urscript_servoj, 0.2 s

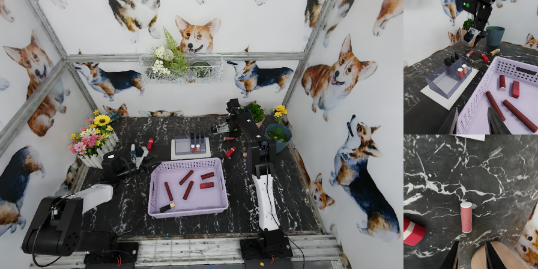R joints 7 141 133 -62 0 -89, 554 -223 74, 31 4 -95, 94 13 32, 30. L joints -5 81 27 35 53 13, 329 143 167, 52 -83 -19, -85 -53 2, 35. Camera -129 -44 889, 64 -2 -77, -3 -100 0
servoj([0.1222, 2.4672, 2.3158, -1.0878, 0.0059, -1.5470]) # right
rq_move(172) # right
servoj([-0.0818, 1.4051, 0.4774, 0.6137, 0.9177, 0.2277]) # left
rq_move(158) # left

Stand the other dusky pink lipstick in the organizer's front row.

servoj([0.1194, 2.4640, 2.3104, -1.1034, 0.0020, -1.5534]) # right
rq_move(171) # right
rq_move(159) # left
